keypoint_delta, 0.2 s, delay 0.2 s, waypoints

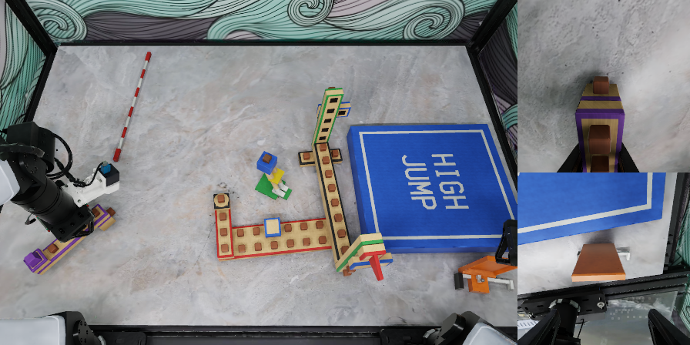R 421 567 133, 2 100 -5, 99 -3 -15, 82. L -343 670 227, 2 100 1, 73 -1 -68, 31. Camera 717, 0 89 45, 100 0 0

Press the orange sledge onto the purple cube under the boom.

R502531502490498508499503510 L501500499488500511508500492
